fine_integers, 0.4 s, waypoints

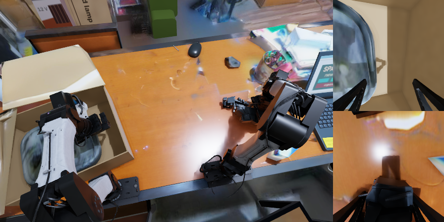R 198 -454 21, -6 -24 -97, -99 11 3, 90. L 227 257 95, 21 -15 -97, 25 -95 20, 95. Camera -60 32 783, 42 -8 -90, -18 -98 0
19817,-45364,2126,19651,-21747,2036,8953,22698,25729,9541,29188,3968,2816,9460

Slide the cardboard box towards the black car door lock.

20540,-45430,4431,20001,-21578,2610,9460,24201,26102,10174,29124,3836,3793,9457
